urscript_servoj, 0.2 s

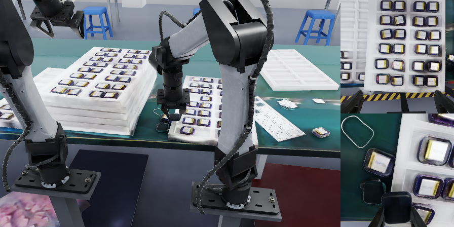R joints 37 97 63 -46 8 30, 275 -50 47, 21 -1 -98, 12 -99 4, 35. L joints 12 78 99 -84 7 12, 279 270 300, 47 -1 -88, -2 -100 0, 93. Camera -425 -130 523, 82 11 -56, 13 -99 0
servoj([0.6488, 1.6957, 1.0917, -0.8015, 0.1394, 0.5177]) # right
rq_move(159) # right
servoj([0.2137, 1.3552, 1.7224, -1.4602, 0.1152, 0.2014]) # left
rq_move(0) # left

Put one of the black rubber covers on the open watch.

servoj([0.4901, 1.5663, 0.9869, -0.7368, 0.0324, 0.0058]) # right
rq_move(189) # right
